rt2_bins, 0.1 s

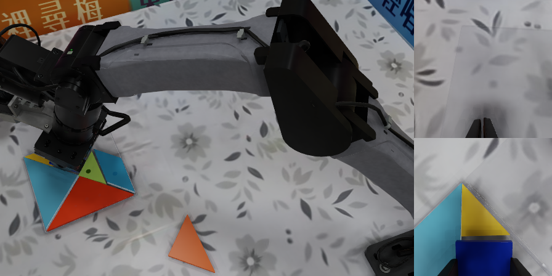R 323 160 30, 23 30 -93, 80 -60 0, 47. L 466 224 16, 12 -73 -67, -98 -18 1, 4. Camera -77 72 608, 51 -19 -84, -33 -94 1

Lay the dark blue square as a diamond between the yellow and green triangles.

0 128 128 128 128 128 128 136 128 128 128 128 128 128 242
